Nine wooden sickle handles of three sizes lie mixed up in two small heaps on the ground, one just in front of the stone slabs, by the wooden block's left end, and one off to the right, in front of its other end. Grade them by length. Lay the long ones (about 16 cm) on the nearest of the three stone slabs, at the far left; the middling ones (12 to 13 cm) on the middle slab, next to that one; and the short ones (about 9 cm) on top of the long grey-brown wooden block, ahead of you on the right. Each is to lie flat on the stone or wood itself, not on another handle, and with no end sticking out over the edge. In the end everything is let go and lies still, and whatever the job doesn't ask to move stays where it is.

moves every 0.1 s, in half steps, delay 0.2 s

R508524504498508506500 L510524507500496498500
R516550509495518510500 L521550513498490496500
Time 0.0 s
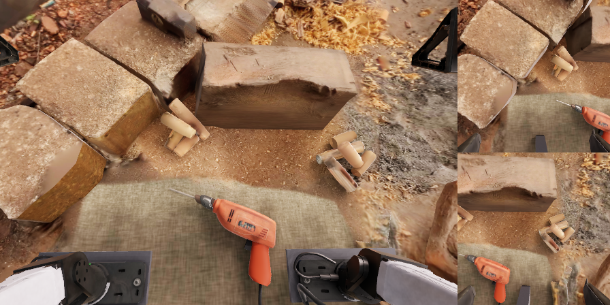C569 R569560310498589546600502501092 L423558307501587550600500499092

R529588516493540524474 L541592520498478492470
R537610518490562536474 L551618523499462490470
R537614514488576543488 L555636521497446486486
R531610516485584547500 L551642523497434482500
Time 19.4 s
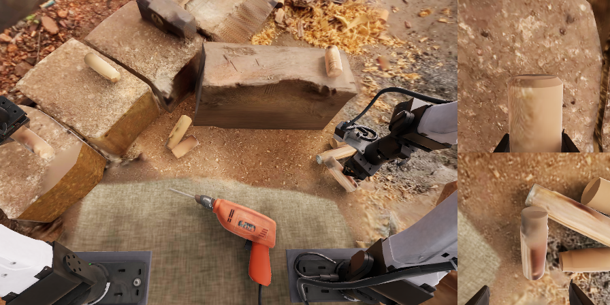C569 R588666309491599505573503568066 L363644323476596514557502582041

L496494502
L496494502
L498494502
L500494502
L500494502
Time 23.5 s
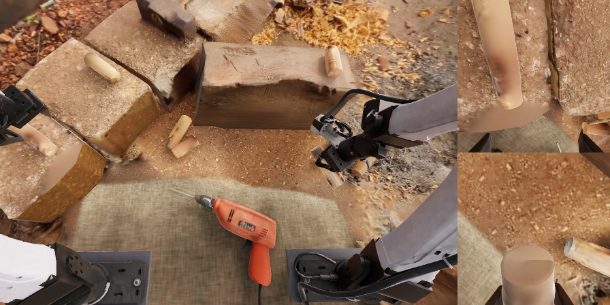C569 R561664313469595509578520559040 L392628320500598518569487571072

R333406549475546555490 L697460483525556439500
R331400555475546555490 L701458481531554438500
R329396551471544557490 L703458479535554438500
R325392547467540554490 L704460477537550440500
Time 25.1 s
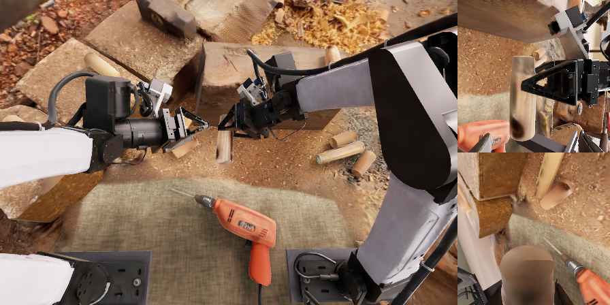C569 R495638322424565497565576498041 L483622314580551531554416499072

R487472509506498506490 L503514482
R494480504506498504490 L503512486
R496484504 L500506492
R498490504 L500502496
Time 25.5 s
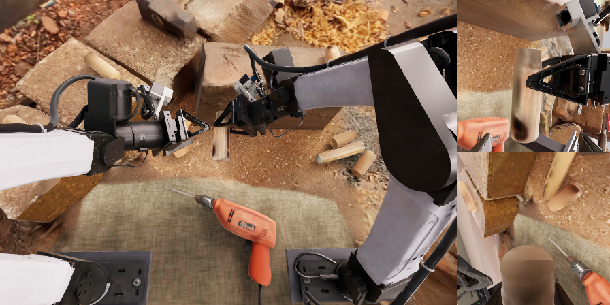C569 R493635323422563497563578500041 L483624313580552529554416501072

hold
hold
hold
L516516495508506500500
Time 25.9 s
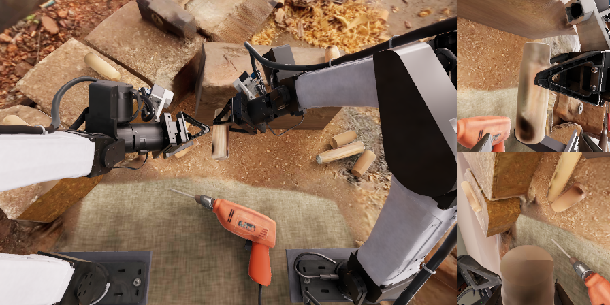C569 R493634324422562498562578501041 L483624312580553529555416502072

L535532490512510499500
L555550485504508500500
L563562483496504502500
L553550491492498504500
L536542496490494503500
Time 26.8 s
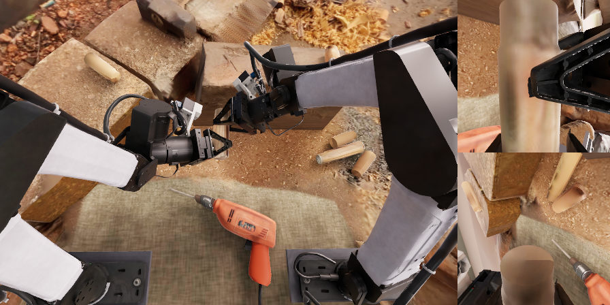C569 R493634324422562498562578502040 L496635310581551528555416493042

L502500506498498500483
L502500506498498500483
R500502500498500498529 L502500506
R500504500498500498529 L502500506
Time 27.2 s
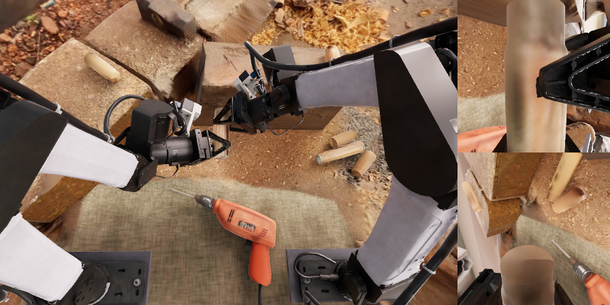C569 R493634324422562498562578502040 L496635310581551528555417493042

R500504498498500498519 L502498506
R504508494 L504494506
R524492493 L504494506
R544476494 L502494504
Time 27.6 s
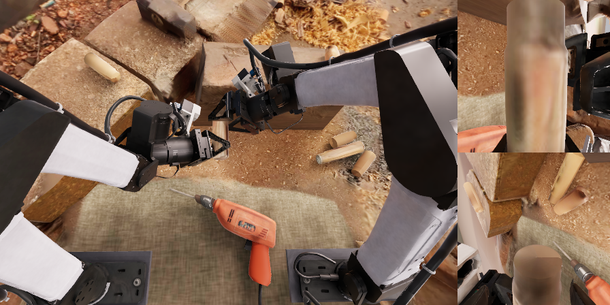C569 R492633325422562498562578503068 L496635310581552528555417497042

R572454504500504498500 L480484493
R593434517504506498500 L457470486
R621460521497516488500 L424460504500498504490
R641494522487522479500 L398452527499496510490
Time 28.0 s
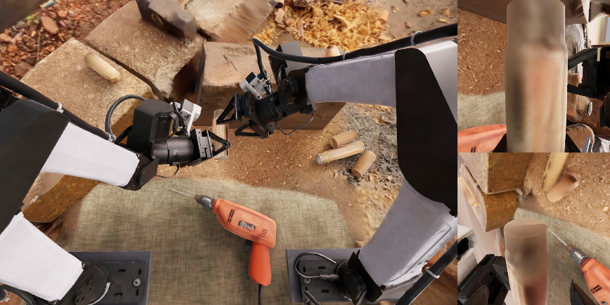C569 R502629321424565494565575494068 L494636309579555526557418500042

R655532518476534465500 L379460554495492520490
R663558517468542454500 L373456581501490524490
R662574513461550446500 L367456597502486532490
R662588505455558442500 L357468598498482542490
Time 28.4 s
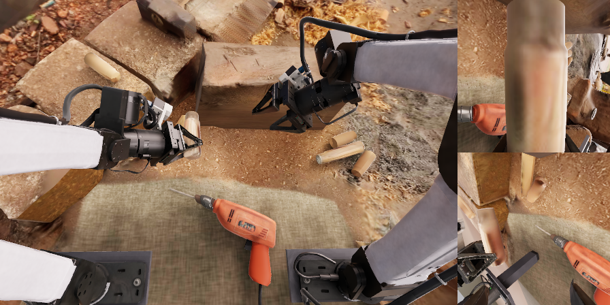C569 R524627324432574499572566476068 L474634313570568522565427521042

R662598499451568439500 L349486598491474554490
R663600495451574439500 L341504594485468559490
R665602493455578440500 L335514589483462563490
R667604491461582438500 L331518587482456565490
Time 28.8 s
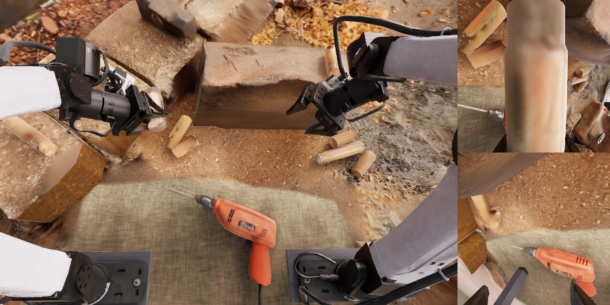C569 R547637326454589500574538445068 L452629328549584523575445536042

R669610489467582440500 L327520585484452565490
R669612485471580442500 L323522581484446565490
R651620480475570451500 L322524579487446561490
R631622477480560457500 L322526577491448560490
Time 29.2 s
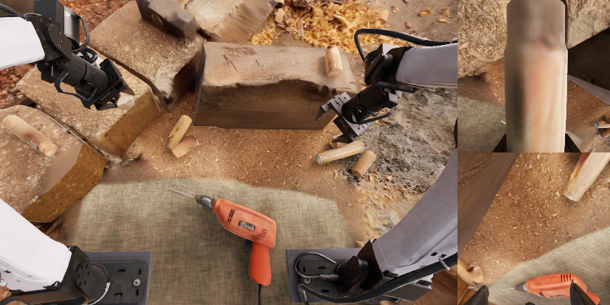C569 R570651328479598501554512417068 L429631344517596522578473556042

R585606475484540471500 L334538567493454552490
R550588473485526483500 L349548560496460544490
R527556477489516489500 L394554534496472530490
R521536481490512491500 L433554512495482520490
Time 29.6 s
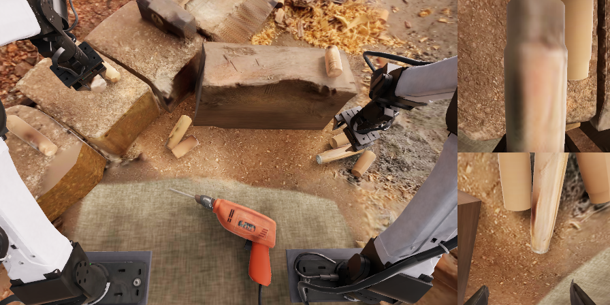C569 R584666328494600499537501407068 L406638359488597521568493573042

R519524481490510493500 L464532502497490514490
R519524483492510494500 L474510505501492510490
R517524481492508494500 L478498505504494508490
R515526477490508493500 L480496503502494506490
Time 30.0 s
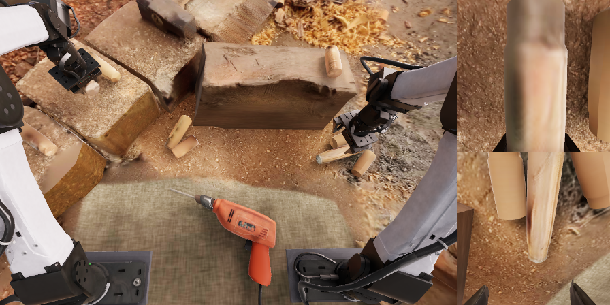C569 R585668328495600499535501406068 L400645360481597517565499576042

R513522479492508496500 L482496501502494506490
R511514485494506498500 L482496501502494506490
R506506492 L484498499500494504490
R500504496 L486498499
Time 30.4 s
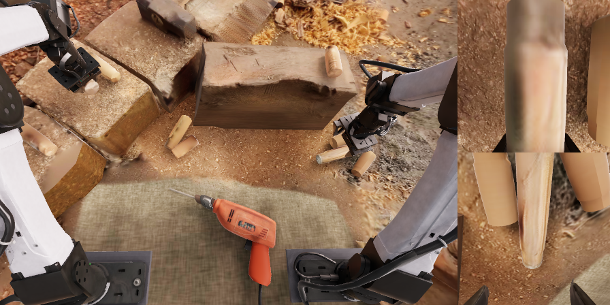C569 R587670326497600496532497405068 L399645360480596517564500577042

R498502498 L490500499
L494504496
L500506496
L502506496
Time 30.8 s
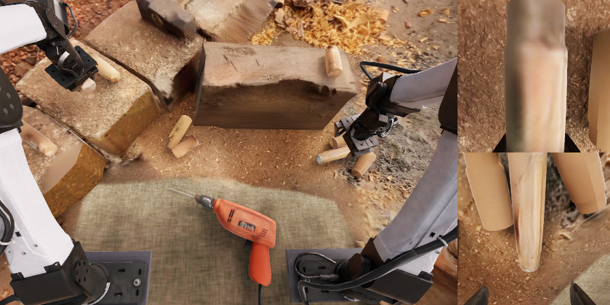C569 R587671325498600495531496405068 L397644361478596518563500578042

L502504498
hold
hold
hold
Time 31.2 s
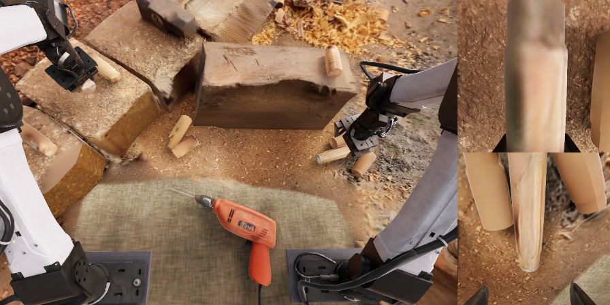C569 R587671325498600495531496405068 L397645360478596517562500578042

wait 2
R496522500 L500516504
R496544500 L499532510
R496576498502500500500 L497544510
R496592500504500500500 L497544512
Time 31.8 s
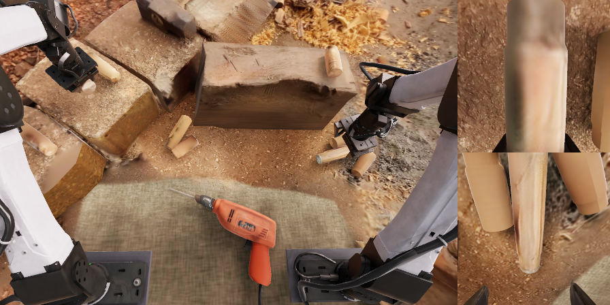C569 R587674325498600495531496405068 L397646361478596517562501578042

R496582498504500500500 L497534512
R494564496504500500500 L497524516
R498540504506500500500 L497512514
R498530506 L497508510
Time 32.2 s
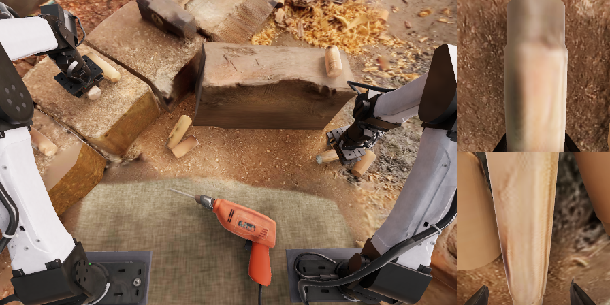C569 R587689325499600497531498405068 L397653361478596515562501578042

R496518502502500502460 L500506504502502500521
R498510504502500502460 L500506504502502500521
R499500512504500500477 L500506500500502500515
R499498510504500500485 L500506496
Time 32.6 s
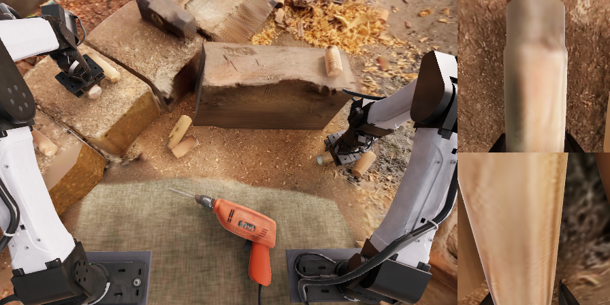C569 R586693324499600498531498405040 L396654363478596517562500578061

R503458520508500498485 L504460498504502500500
R506418530512500499485 L508414500508502502500
R493392524510496501490 L517386491506502500500
R479376525512492503490 L527364487508504498500
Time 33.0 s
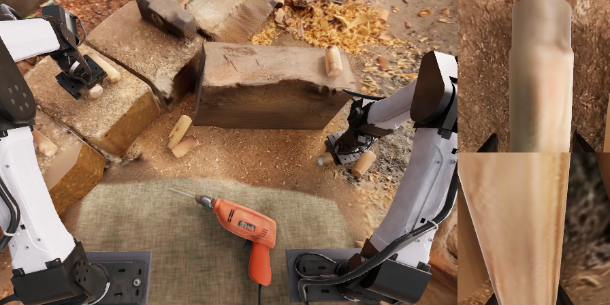C569 R586691324499600498531498405040 L396654363478596517562501578062

R433386510511478513490 L564376473509514486511
R384400492509464523490 L599404451503524474511
R345410478508446536490 L640432429496540458505
R335410479512436545490 L664446423497552444500
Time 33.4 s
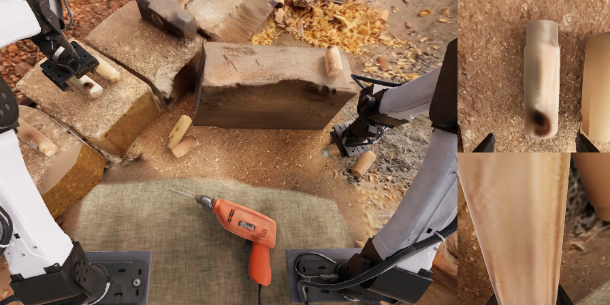C569 R580676324495600500537502407040 L400637358481596518564498577072

R335408481517430551490 L672446423504562434500
R331406481523426555490 L672442423510566426500
R327406479531424560490 L674440425516568423500
R323404474535422562490 L678440423520568419500
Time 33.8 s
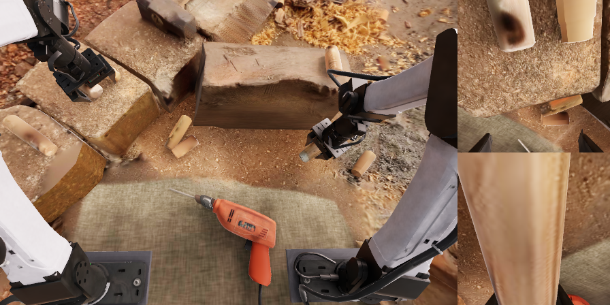C569 R555665320474596498563515424040 L422633346513598515578481559072

R323400473541424564490 L684436422528566419500
R323396473545428564490 L687432420534564418500
R323392473549434563490 L686428424538556420500
R325390471549440561490 L684426424540550422500
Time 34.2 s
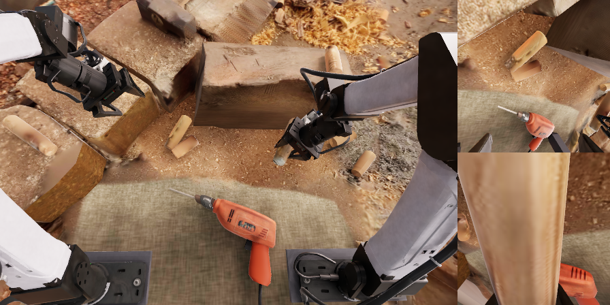C569 R530654315449586496578545456040 L446629333551585512579448533072

R336392465541450554490 L674444431532538434500
R348396462533458548490 L662458437523530445500
R384414464520472537490 L623476451506518462500
R416430467510482529490 L586486457493508474500
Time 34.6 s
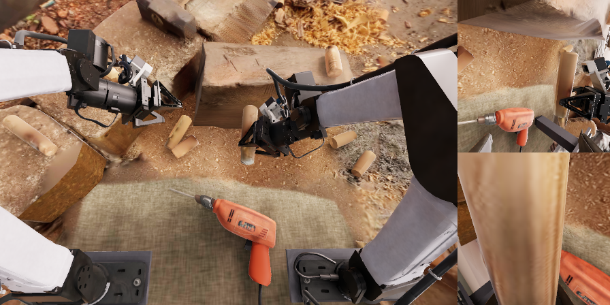C569 R504642313430571499571570493040 L471626327576563516564423500072

R455452476503492518490 L548484471491502483500
R475462483501496512490 L528486471489502487500
R487466485501496510490 L517486473491502489500
R487466487503496510490 L515484475495504490500
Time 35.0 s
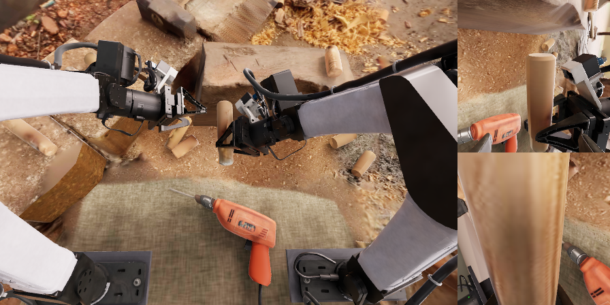C569 R495638311425566498566575499040 L480626325581557514558419499072

R487466487503496510490 L515486475494506492500
R489466487503494510490 L515484475496506492500
R488472491504494508490 L513484481498504492500
R492484494502496506490 L509486486498504494500
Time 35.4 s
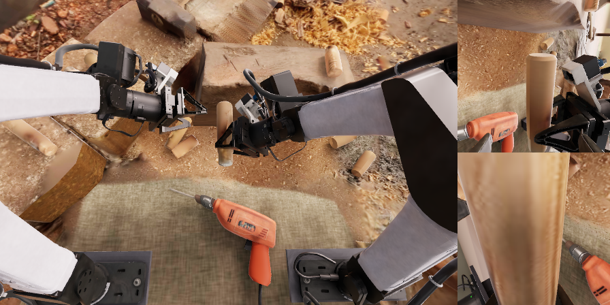C569 R494636310424564498564576500040 L481626324582556513557418500072

R496494494 L504484496
R500500496 L504488500
L502492504
L500496504
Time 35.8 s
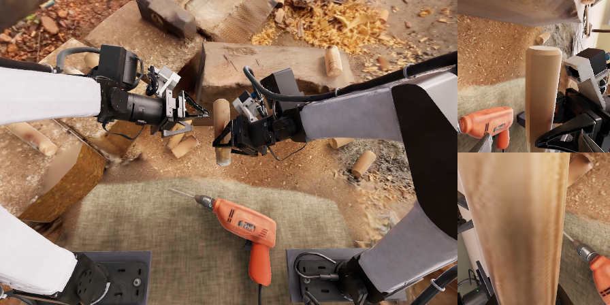C569 R493634309422562497562578501040 L482625322583554511554416501072

L500498504
L500500504
L500500504
L500498504
L500498504
L500498504
L500498504
L500498504
L500500504
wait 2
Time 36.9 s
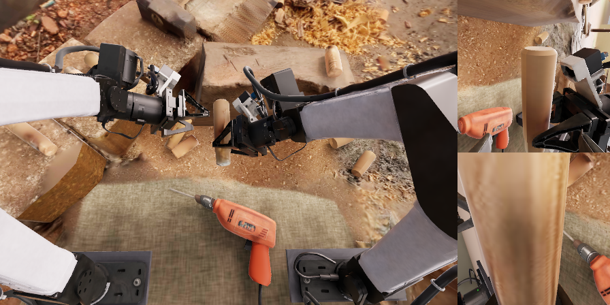C569 R493634309422562497562578501040 L482624322583554511554416501072

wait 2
L522510505504498500500
L544520510508496500500
L564542501
L565572485482492503500
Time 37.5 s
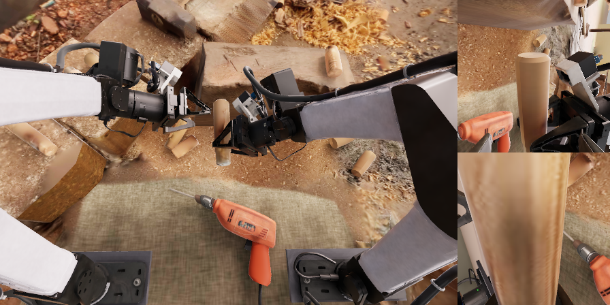C569 R493634309422562497562578502040 L486622326585551515553416490072

L549584481474490505500
L531584480472490506500
R490490501502498506490 L513568477474492509460
R484484499501494510490 L505560474475494509460
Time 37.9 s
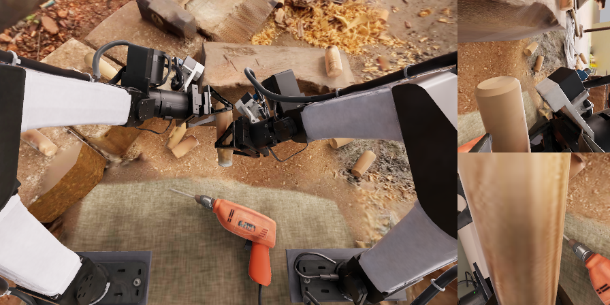C569 R495636310425566498566575499040 L497625327586549517551415488072

R480482497501492510490 L508544470480498503473
R478482495501492510490 L516526465482504495491
R480482495501492510490 L518524463484506495500
R480484495501492510490 L520522463484508493500
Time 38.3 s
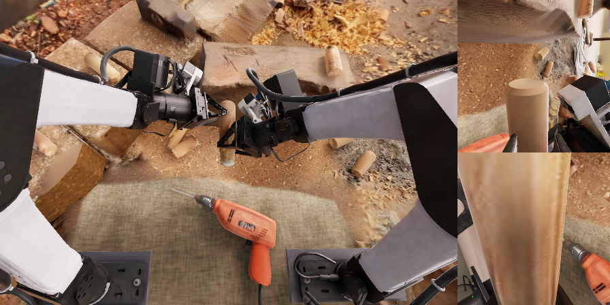C569 R496636310425566499566575498040 L495630329581555521557418495025

R480484495501492510529 L520522463484508493500
R480484495501492510529 L518520463486508493500
R490490499502496504519 L514522467486508495500
R513506515502506494500 L491522489490498499500
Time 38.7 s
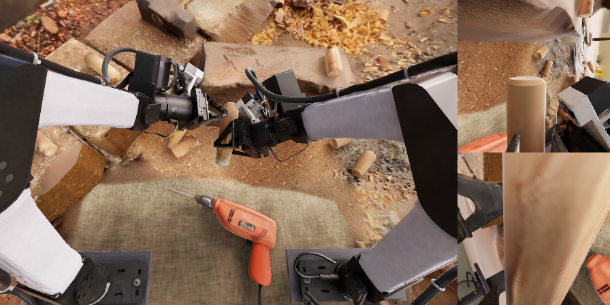C569 R491633308420560494560580502068 L499630325583553515554416494025

R539498518501510490500 L484514505496494504500
R559482517501510488500 L486508505500494504500
R581468518503510488500 L464488506502496504500
R591460521507508490500 L442474503
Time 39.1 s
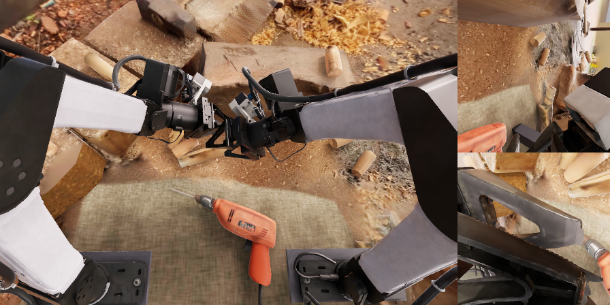C569 R494631307420560492560580500068 L499632322584553511553415497025

R617490518505510480500 L404460499502494508500
R639520515501512472500 L382442496505496510500
R662548513498516460500 L358444494507494516500
R674562511497520450500 L348454498509494523500
